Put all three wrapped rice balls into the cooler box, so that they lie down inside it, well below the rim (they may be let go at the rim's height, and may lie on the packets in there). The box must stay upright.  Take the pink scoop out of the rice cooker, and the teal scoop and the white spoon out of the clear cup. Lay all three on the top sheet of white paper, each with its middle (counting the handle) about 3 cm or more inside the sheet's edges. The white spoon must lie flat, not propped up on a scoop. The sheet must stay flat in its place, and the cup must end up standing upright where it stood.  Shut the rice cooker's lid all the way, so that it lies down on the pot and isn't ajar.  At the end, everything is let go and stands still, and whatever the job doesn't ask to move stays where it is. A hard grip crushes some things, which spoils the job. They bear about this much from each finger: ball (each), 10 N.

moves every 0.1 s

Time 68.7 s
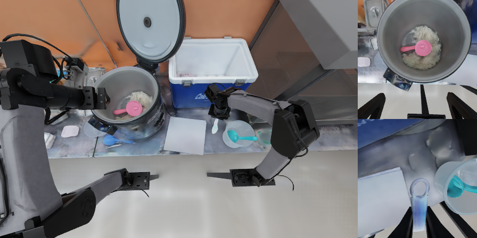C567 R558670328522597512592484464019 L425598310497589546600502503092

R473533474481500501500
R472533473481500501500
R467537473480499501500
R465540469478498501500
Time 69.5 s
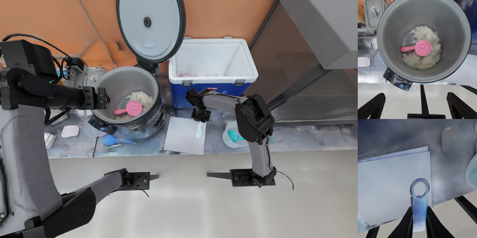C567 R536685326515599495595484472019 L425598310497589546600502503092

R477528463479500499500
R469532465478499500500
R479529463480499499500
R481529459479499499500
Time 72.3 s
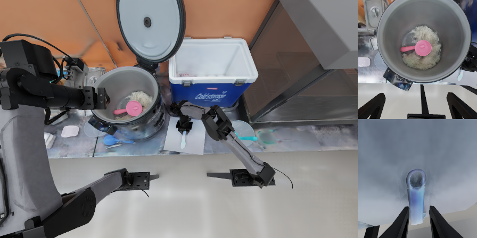C567 R512714314508592462597485483032 L425598310497589546600502503092

R503498496
R502499499
R502499500
hold
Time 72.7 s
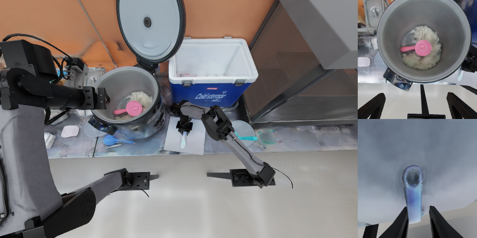C567 R513713313508591460597484483032 L425598310497589546600502503092

hold
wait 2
R501478505500499500500
R501457509501498501500
R511445509502492504500
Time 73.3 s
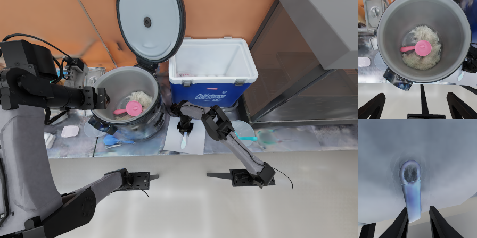C567 R515711311511590457597481485032 L425598310497589546600502503092

R518435513505486508500
R528439514506483509500
R534451515507482509500
R537467512507481508500
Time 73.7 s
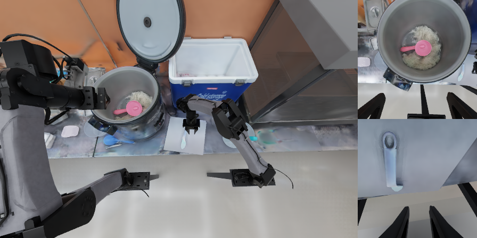C567 R523696310511590457599486496032 L425598310497589546600502503092

R538477511507481508500
R535479515509481509500
R533478518510481510500
R533476521511481511500
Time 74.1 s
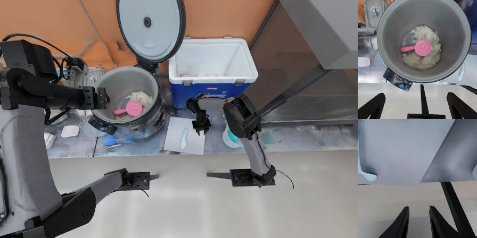C567 R539691307515589457599491514032 L425598310497589546600502503092

R534477521511481511500
R536478520511481510500
R524483520511485508500
R524483519511484508506
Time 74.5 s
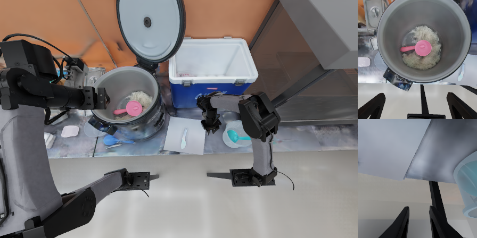C567 R550686307514590459596497526032 L425598310497589546600502503092

R528483519512483509506
R537480516511481509500
R527482520511486508500
R526483520512485508500
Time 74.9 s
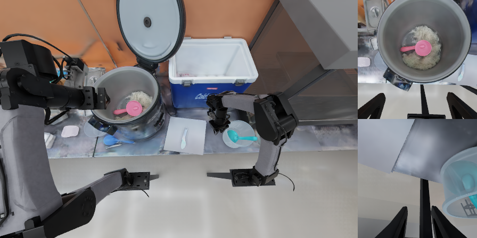C567 R561682307512592463592504540037 L425598310497589546600502503092

R529484517512483508500
R537482513512481508500
R528484518512485506500
R528485518513484505505
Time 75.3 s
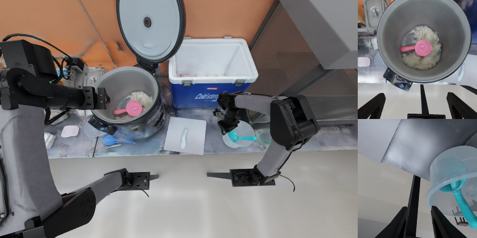C567 R572678306510594467586508551038 L425598310497589546600502503092

R531486515513483505505
R539484510512482506500
R533485515512486504500
R533487516513484504500
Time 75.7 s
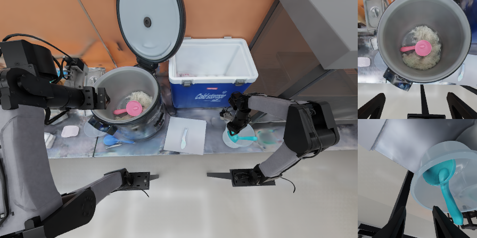C567 R582675304509595470580511560041 L425598310497589546600502503092

R535489512513482503500
R542488507512481503500
R535488512512485502500
R534492513513483502500
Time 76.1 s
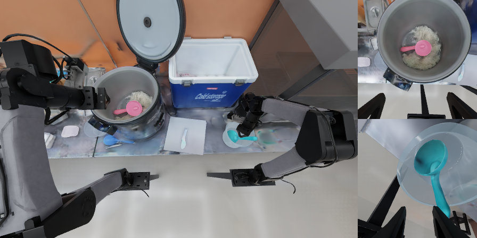C567 R593673302507596475571513569041 L425598310497589546600502503092

R534496511513482502500
R536497508513482502500
R530495513513485500500
R522500517513486500500
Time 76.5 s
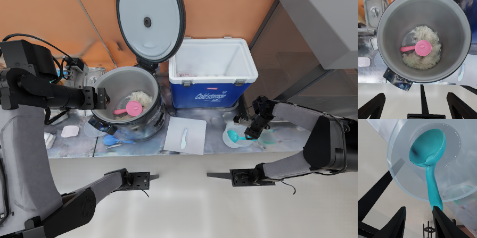C567 R602674299505598479559513579041 L425598310497589546600502503092

R516505517512488499500
R515507515511491499500
R514506516511492499500
R513505518511494498500
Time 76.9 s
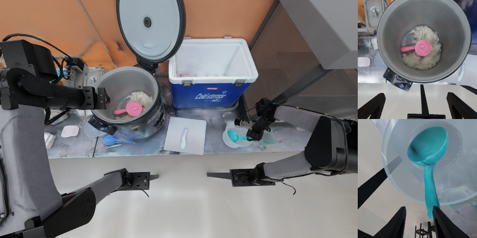C567 R605677298505598482552513584041 L425598310497589546600502503092

R512505517511495498500
R511505516510495498500
R512505515510496498500
R511504516509497498500
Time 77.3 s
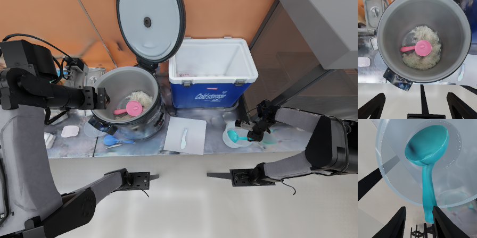C567 R607679298505599484548511587041 L425598310497589546600502503092

R509502516509498498500
R508500516508498498500
R507499515507499498500
R506499514507500498500
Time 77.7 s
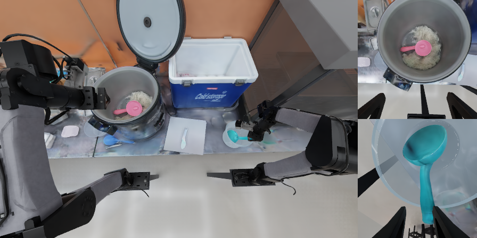C567 R607679299505599486547510588041 L425598310497589546600502503092

R506499514507500498500
R506499514507500498500
R505499512506500498500
R504498509504500498500
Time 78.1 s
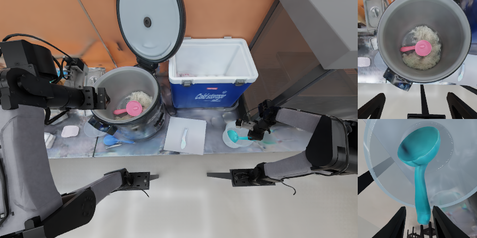C567 R608680301506599490547507588041 L425598310497589546600502503092

R503498505503500499500
R502498503
R502498502
R501498501
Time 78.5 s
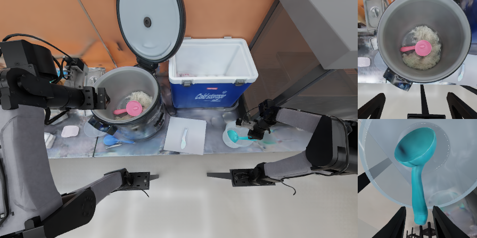C567 R608680302506599491547505588041 L425598310497589546600502503092

R500498500
R500498500
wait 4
R496510500493497501500
R493521501487494502500
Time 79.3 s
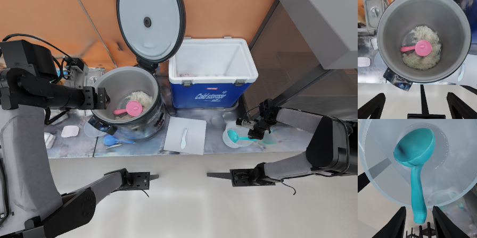C567 R608680302506599491546506588041 L425598310497589546600502503092

R494532499487494502500
R495537496490495502500
R498532495496497501500
R499528497
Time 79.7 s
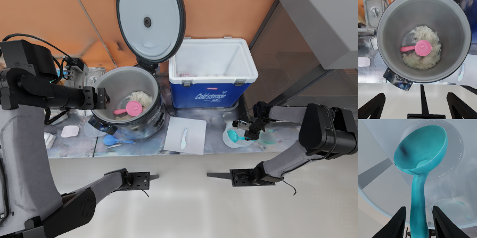C567 R608689302505598483543514589041 L425598310497589546600502503092

R499521496
R499514498
R499510498498499500492
R498509497497499500492
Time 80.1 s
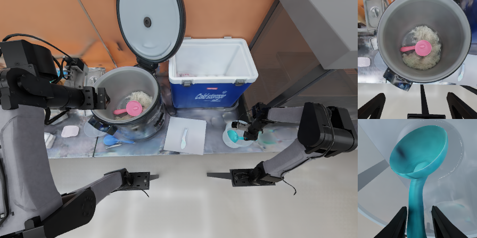C567 R608691302505599484543512590036 L425598310497589546600502503092

R498508495496499500484
R498508494496499501484
R498506496497499501484
R498505497498499501485
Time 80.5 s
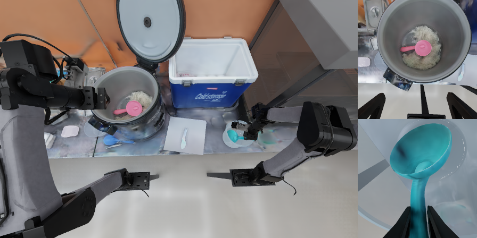C567 R608692302505598483543513589026 L425598310497589546600502503092

R498505497498499500492
R499505497498499500492
R499487499498499500492
R500468502
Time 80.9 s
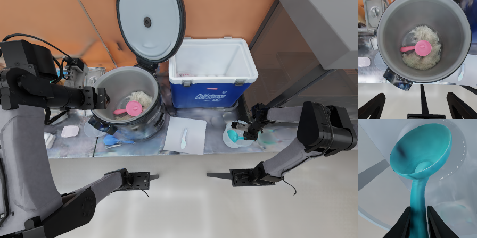C567 R608692302505598482543514589026 L425598310497589546600502503092

R501451504
R502436507
R501430506
R501430500497500501490
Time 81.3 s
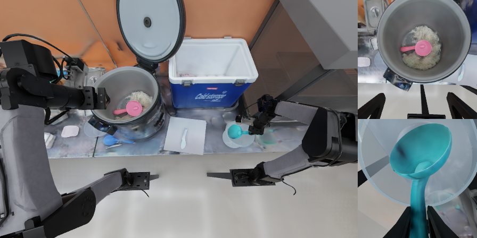C567 R609676307506599485542510590026 L425598310497589546600502503092

R499451493495500501490
R498469489495500502490
R497483486495500501490
R498486490497500501490
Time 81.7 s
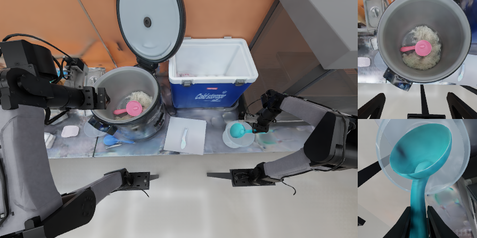C567 R609669306506598481542514589025 L425598310497589546600502503092

R498487495
R499488497
R499489499
R500491502
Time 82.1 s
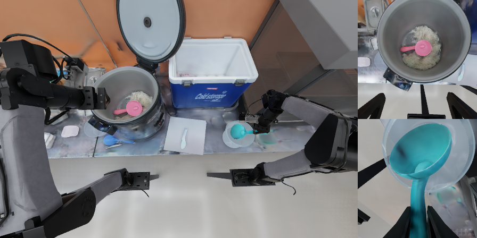C567 R609667304505598480542516589025 L425598310497589546600502503092

R500495502
R500498502
hold
hold
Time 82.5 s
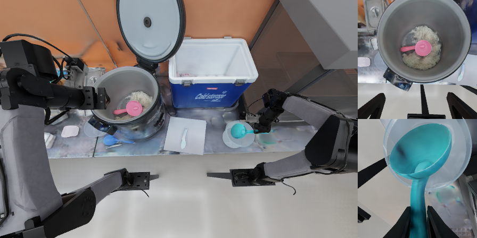C567 R609666304506598481542515589026 L425598310497589546600502503092

hold
R495484499505505498490
R491468497509511496490
R480461498514516495490
R470465499515518495490
